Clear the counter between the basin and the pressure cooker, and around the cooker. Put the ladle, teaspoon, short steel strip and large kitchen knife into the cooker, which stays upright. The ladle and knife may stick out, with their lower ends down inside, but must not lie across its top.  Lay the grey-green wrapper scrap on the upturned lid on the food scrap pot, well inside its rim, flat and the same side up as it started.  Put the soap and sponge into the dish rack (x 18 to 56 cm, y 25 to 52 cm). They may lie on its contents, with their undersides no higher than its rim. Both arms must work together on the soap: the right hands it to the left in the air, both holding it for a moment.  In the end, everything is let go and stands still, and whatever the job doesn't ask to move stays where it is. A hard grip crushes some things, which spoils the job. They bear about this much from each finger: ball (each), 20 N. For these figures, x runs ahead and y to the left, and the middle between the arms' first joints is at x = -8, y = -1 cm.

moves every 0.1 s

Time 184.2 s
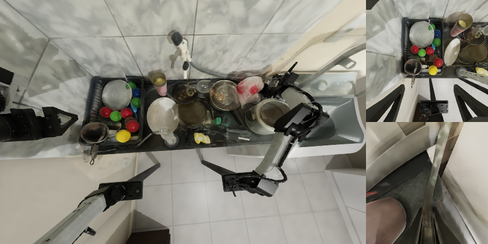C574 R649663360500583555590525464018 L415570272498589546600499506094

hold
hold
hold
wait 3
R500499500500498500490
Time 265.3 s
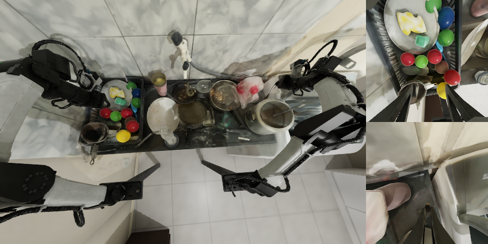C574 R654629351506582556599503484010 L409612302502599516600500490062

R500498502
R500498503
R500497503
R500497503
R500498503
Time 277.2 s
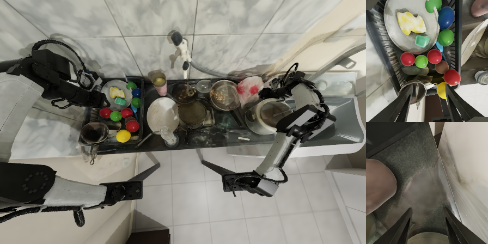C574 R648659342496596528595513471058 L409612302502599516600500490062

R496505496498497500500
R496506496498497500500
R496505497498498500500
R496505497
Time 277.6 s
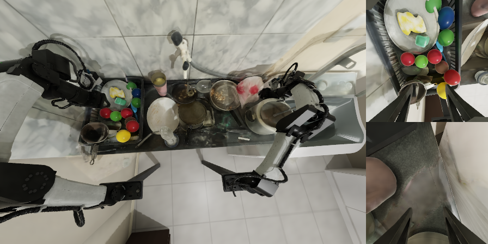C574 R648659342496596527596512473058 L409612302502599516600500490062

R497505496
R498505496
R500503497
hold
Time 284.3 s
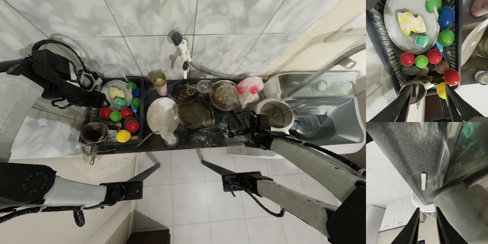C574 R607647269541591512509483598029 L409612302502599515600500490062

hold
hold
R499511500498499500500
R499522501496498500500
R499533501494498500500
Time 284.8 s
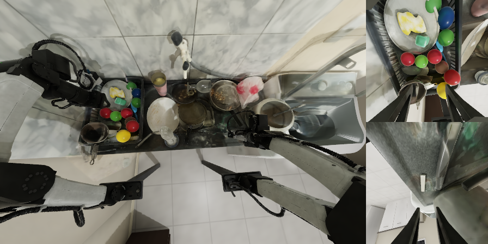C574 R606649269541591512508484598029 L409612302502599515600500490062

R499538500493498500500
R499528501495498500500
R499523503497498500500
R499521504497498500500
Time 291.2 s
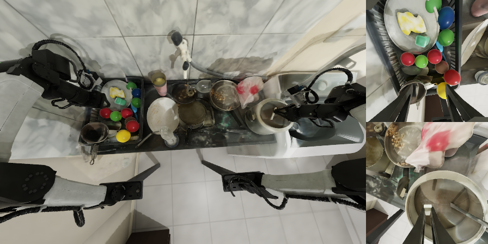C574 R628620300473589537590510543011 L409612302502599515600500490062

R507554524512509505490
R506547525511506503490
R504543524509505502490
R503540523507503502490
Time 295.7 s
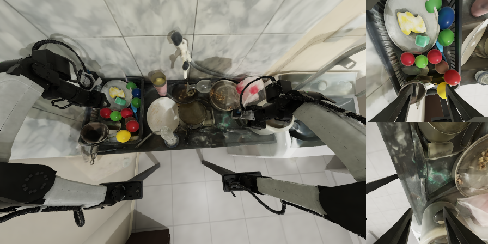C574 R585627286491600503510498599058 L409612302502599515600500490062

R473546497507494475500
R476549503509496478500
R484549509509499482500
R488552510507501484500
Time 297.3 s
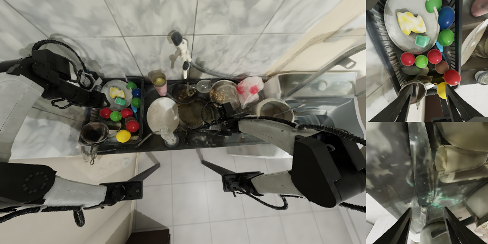C574 R570656285516598511500489599058 L409612302502599515600500490062

R502498498
R501498498
R501498498
R501498498
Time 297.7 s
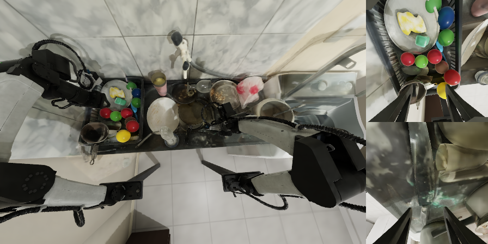C574 R570656284516598511500489599058 L409612302502599515600500490062

R500498499
hold
hold
R499498501
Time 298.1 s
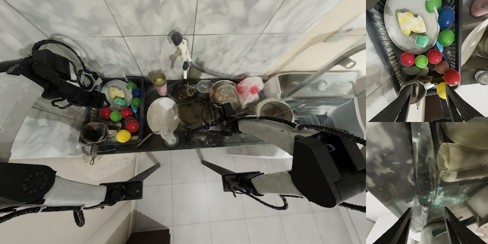C574 R570656284517598510500490600058 L409612302502599515600500490062

R499498501
R499498501
R499499501
hold
hold
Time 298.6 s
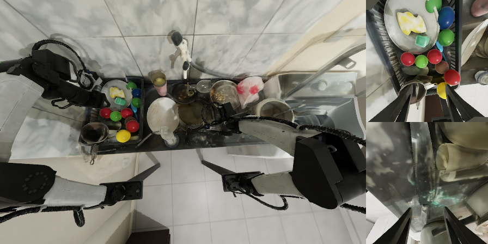C574 R570656284517598510500489599058 L409612302502599515600500490062

hold
R498509500497500499500
R498517500495500498500
R499516500495500498500
R499520501494500498500
R497519503495500498500
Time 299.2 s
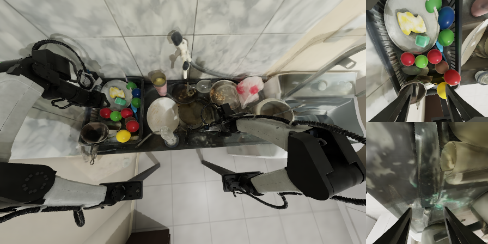C574 R571659283518598506500494600058 L409612302502599515600500490062

R497518505495500498500
R497518504495500498500
R497517503496500499500
R498516501495500498500
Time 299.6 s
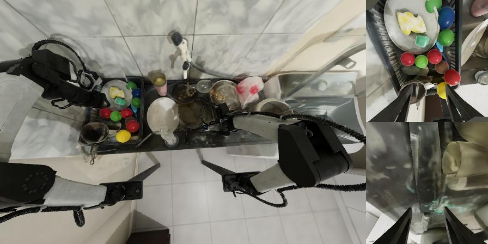C574 R571663284519598503500497600058 L409612302502599515600500490062

R498515501496500499500
R498515502496500499500
R498516501496500499500
R498515501496500498500
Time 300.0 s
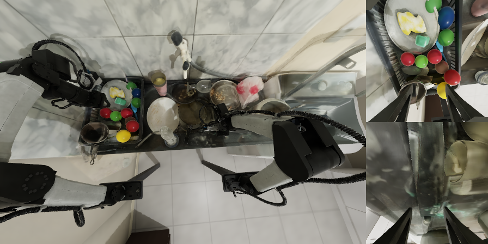C574 R571665284520598501500500600058 L409612302502599515600500490062

R498512501497500499500
R498509502
R498508501
R498508501
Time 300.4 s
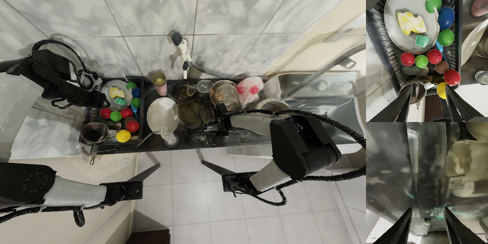C574 R571666284520598500500500600058 L409612302502599515600500490062

R498508502
R498507501
R499505500
R499504499
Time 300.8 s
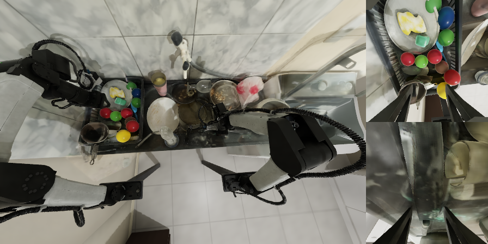C574 R570667284520598499499501600058 L409612302502599515600500490062

R499504498
R500504498499500499460
R500504498499500499460
R500504497499500500460
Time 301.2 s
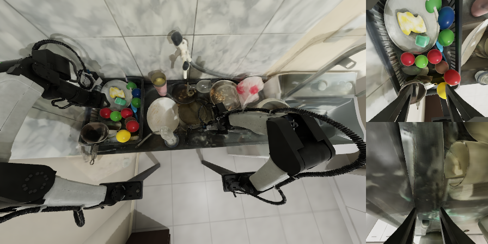C574 R570667285521598499499501600041 L409612302502599515600500490062

R500504497499501500460
R500504497499501500460
R500496497
R500488497
R495483491
R490478486
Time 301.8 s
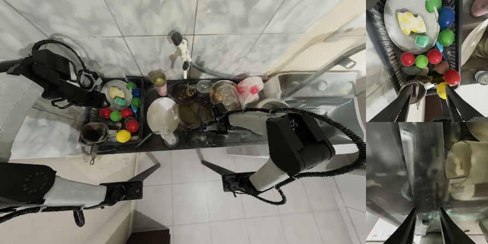C574 R570666284522598498499502600041 L409612302502599515600500490062

R491479489
R495480493
R500483496
R502484497
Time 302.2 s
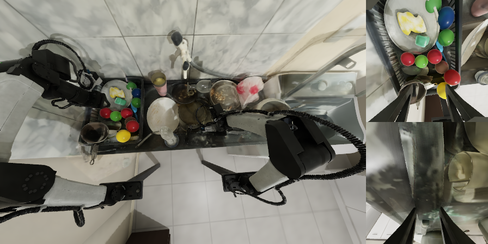C574 R567665282521598497498503600041 L409612302502599515600500490062

R502484498
R502487498
R502492498
R502498497
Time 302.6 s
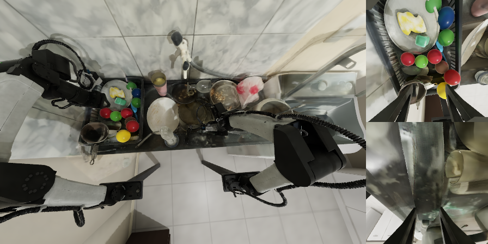C574 R567661282521598499500502600041 L409612302502599515600500490062

R502500498
hold
hold
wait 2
R504490498502503501490
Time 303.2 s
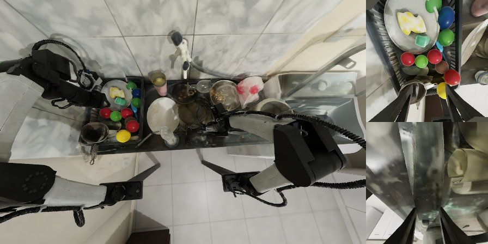C574 R568661281521598498500502600041 L409612302502599515600500490062

R509481495503507501490
R519461494507515502490
R528447494509521503490
R536436500511526502490
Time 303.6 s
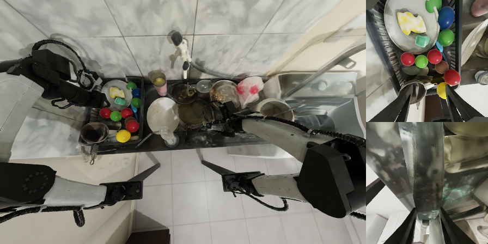C574 R573648280518598505514493599041 L409612302502599515600500490062

R539431504512529502490
R541433513512529501490
R541430525514529501490
R541430538517528500490
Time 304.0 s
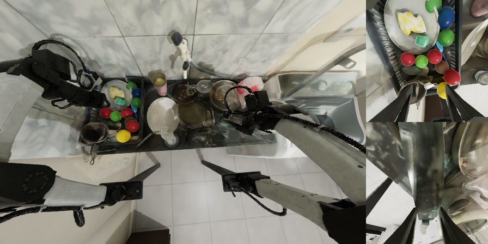C574 R586626284517598513544481588041 L409612302502599515600500490063

R543432543518527500490
R545436548519525500490
R547440552521524499490
R548446558522522500490
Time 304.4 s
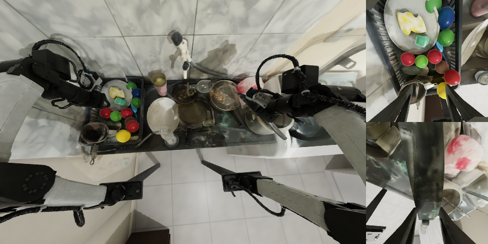C574 R600605297520594528566466567041 L409612302502599515600500490063

R549454564522521500490
R551460569523520501490
R552460574526519502490
R553460580530519503490
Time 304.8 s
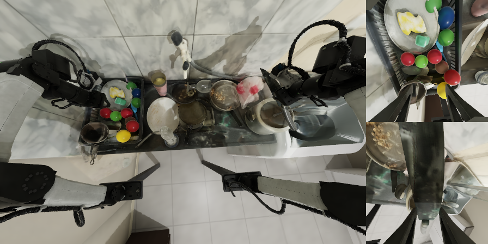C574 R615593312526589538579458545041 L409612302502599515600500490063

R554459586534519503490
R555462591537519503490
R557464593539519504490
R558472591540521505490
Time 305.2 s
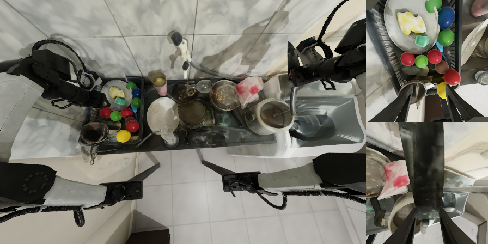C574 R630586332532579552587454516041 L409612302502599515600500490063

R559478588541522506490
R556494577540524509490
R554506569539526511490
R546517555536526513490
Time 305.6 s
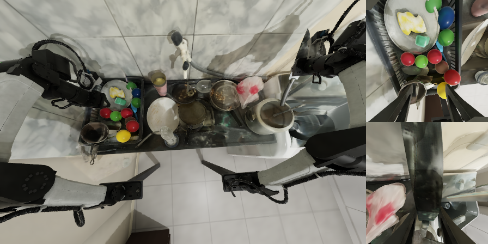C574 R644593346539571559592464483042 L409612302502599515600500490063

R541524547534525513490
R533528539531523512490
R525536533527521512490
R517538527522519512490
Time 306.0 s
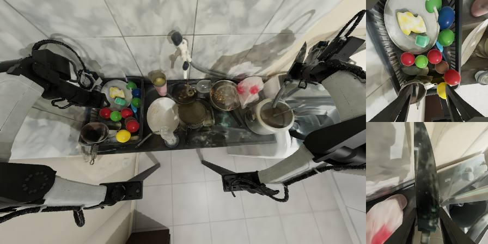C574 R651605348542569559589482458041 L409612302502599515600500490063

R513537522519517511490
R508534518515514510490
R504532514512512509490
R501530513509510507490
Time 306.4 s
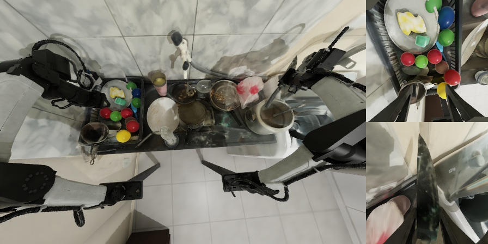C574 R651614346541572556584493446041 L409612302502599515600500490063

R499529511507508506490
R497526511506506505490
R495525511505505505490
R493521511505504504490
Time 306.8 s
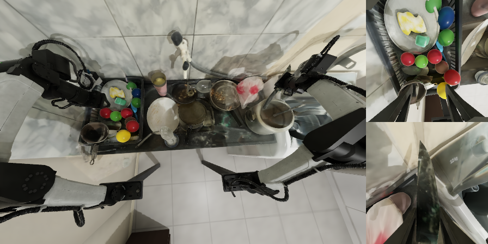C574 R650620344540575553581498441041 L409612302502599515600500490063

R491520511504503504490
R490519510503502503490
R488516510502501503490
R489514510
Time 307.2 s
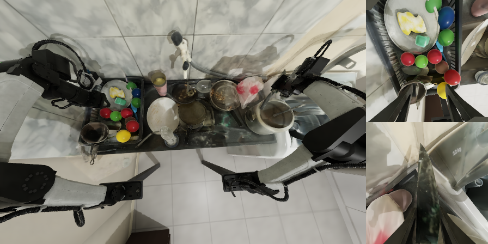C574 R647624342538578550579500439041 L409612302502599515600500490063

R492513509501500501490
R495510510
R499507510
R500505512504499499490
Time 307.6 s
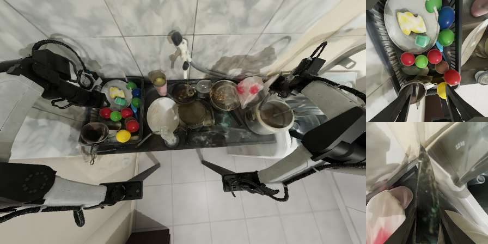C574 R645625341537580548579501439041 L409612302502599515600500490063

R501504513504499499490
R501504513504499499490
R501504513504499499490
R501504513504499498490
R501504513504499498490
R501504512504499499490
R503502509503500499490
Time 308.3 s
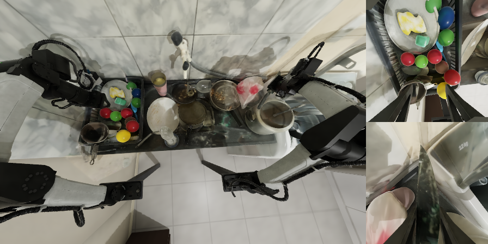C574 R644626343536579550580502440041 L409612302501599515600500490063

R505500505
R505499502
R505497501
R504496501
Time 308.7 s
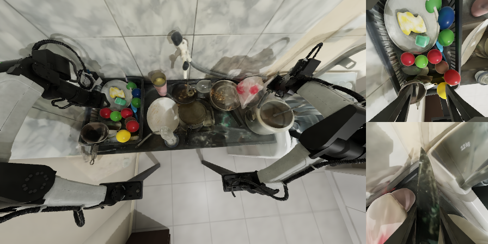C574 R644627344536578551580502440041 L409612302501599515600500490063

R503496501
R502496501
R502497500
R501496500
R501497500
R501497500
R501497500
R501496500
R501497500
R501497500
R501497500
R498489497499498500490
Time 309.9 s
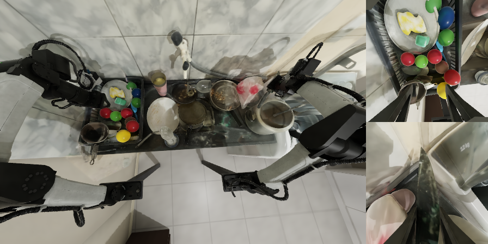C574 R644627345537578551580502440041 L409612302501599515600500490063

R496482494498497501490
R493473487501494500490
R491465479504492499490
R489464467505491500490
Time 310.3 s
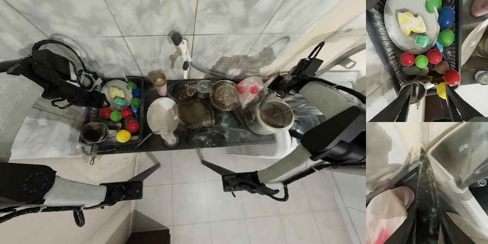C574 R644625341536579550581500442041 L409612302501599515600500490063

R489462462507491500490
R489467462508490500490
R487476460507490500490
R484484459505489501490
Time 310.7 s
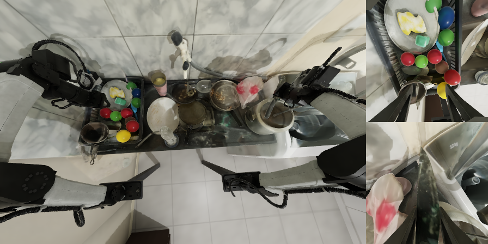C574 R642619327534578553584500446041 L409612302501599515600500490063

R483487459505489502490
R484487460506489501490
R484488460506490501490
R486490464507491501490
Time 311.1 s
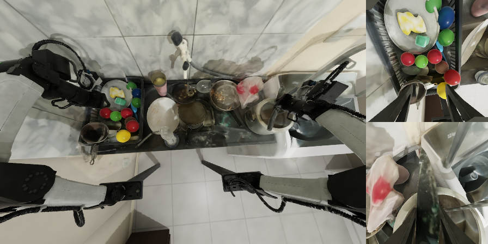C574 R640619313530578554587500451041 L409612302501599515600500490063

R487493468507492501490
R490497476507494500490
R491501481507495500490
R492504489506496501490
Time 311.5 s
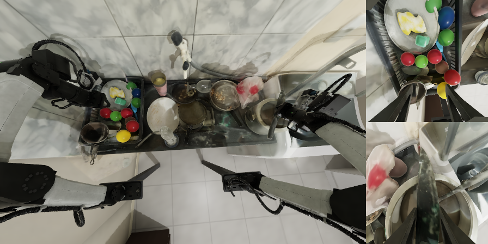C574 R639622304529578556588501452041 L409612302501599515600500490063

R492505492506497501490
R491506493504497502490
R489510491502497503490
R488509490501497504490
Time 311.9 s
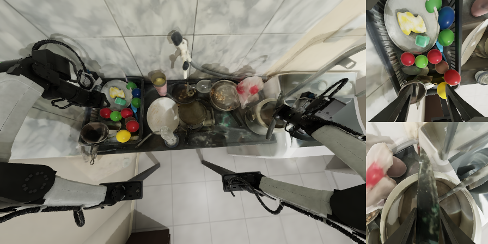C574 R639624304530576558588501452041 L409612302501599515600500490063

R488508490500497504490
R488508489499497505490
R488507489499497505490
R488507489499497505490
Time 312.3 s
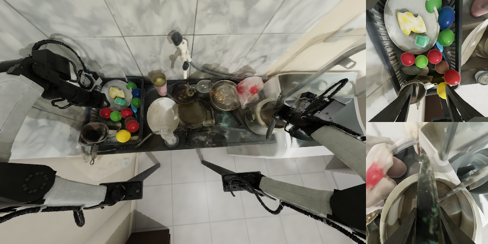C574 R639624303530575558588501453041 L409612302501599515600500490063

R488507489499497505490
R488507490498498504490
R490507492498498503490
R493506494498499503490
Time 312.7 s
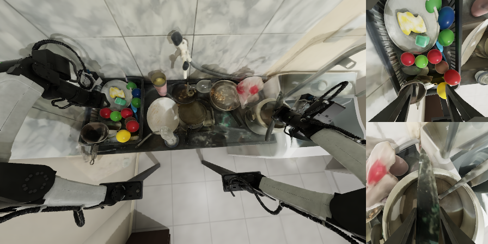C574 R638624302528575560589504454041 L409612302501599515600500490063

R495506496498499502490
R496505497497500502490
R497505496
R497505496
R498505497
R498504497
R498504497
R499504497
R499504497
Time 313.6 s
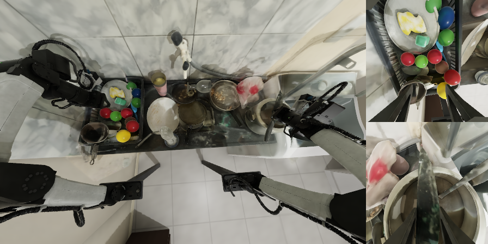C574 R637624302527576560589504454041 L409612302501599515600500490063

R499503497
R499503498
R500503498
R501502499
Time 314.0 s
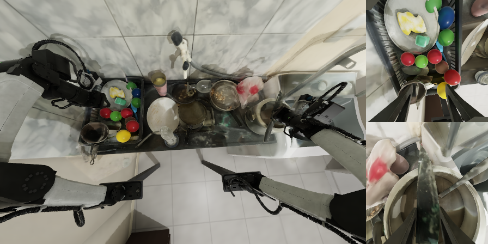C574 R637624301527576559589504454041 L409612302501599515600500490063

R501502499
R500502499
R500502499
R501502499
R501502499500500500526
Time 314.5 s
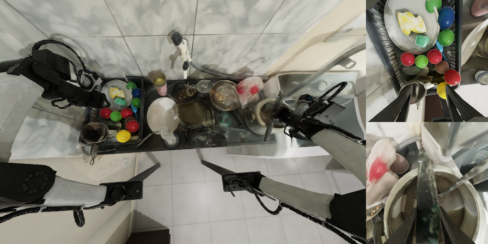C574 R637624301526577559589504454042 L409612302501599515600500490063

R501502500500500500526
R500502500500500500523
R504495508504500497500
R507491511506500496500
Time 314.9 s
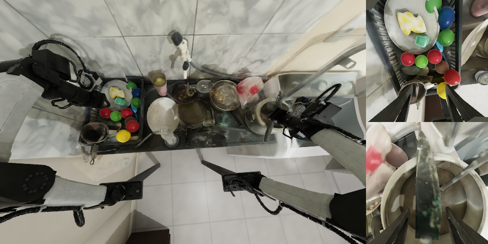C574 R635627298523581554589505454066 L409612302501599515600500490063

R507491511506500496500
R505494506503500498500
R502496502499500499500
R500498499496500501500
R498500497493500503500
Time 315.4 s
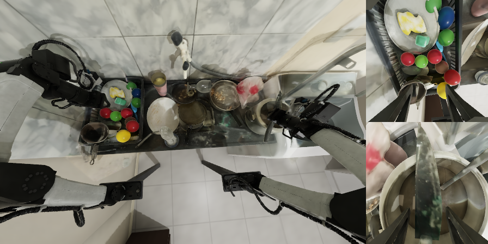C574 R634629297522583552589505454066 L409612302501599515600500490063

R498499495491500504500
R498497494489499504500
R496496491486499505500
R495496488482499507500
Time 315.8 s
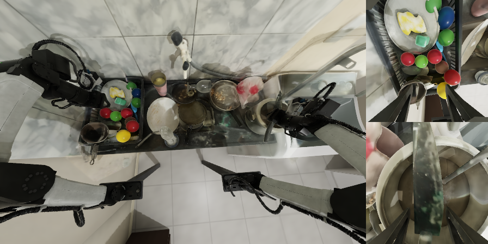C574 R633630295517589542588506453066 L409612302501599515600500490063

R493495485479498508500
R491494483477498509500
R490492482475497510500
R489490481473497511500
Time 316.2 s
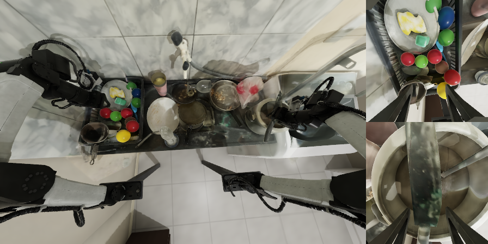C574 R633628293508597524588505452066 L409612302501599515600500490063

R489488485473496511500
R490487486473496510500
R492489490475496510500
R494491494477496509500
